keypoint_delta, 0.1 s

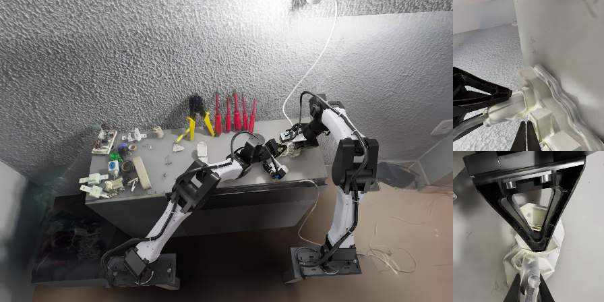R 271 937 561, -34 94 2, -24 -10 97, 14. L 229 952 561, 86 30 41, -34 94 4, 0. Camera 996, -1 87 50, 100 1 0

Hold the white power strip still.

R502497500497500515504502488 L497509498498507499499508499
